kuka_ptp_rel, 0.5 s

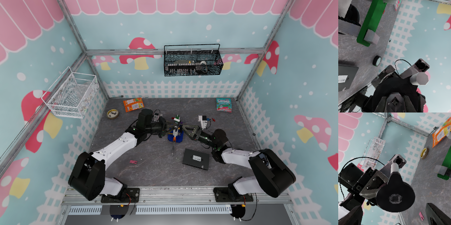R joints 28 82 25 63 -34 71, 289 -44 222, 46 89 8, 37 -11 -92, 78. L joints -29 81 53 2 41 -86, 303 14 223, 28 -90 -33, 32 -23 92, 20. Camera -125 46 876, 63 -1 -78, -1 -100 0

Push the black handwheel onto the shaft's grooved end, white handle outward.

R: PTP_REL {A1 -0.32, A2 0.21, A3 0.11, A4 -0.04, A5 -0.48, A6 0.05}
R: GRIP(79.2)
L: PTP_REL {A1 6.32, A2 3.28, A3 5.07, A4 2.55, A5 1.00, A6 -1.67}
L: GRIP(6.8)
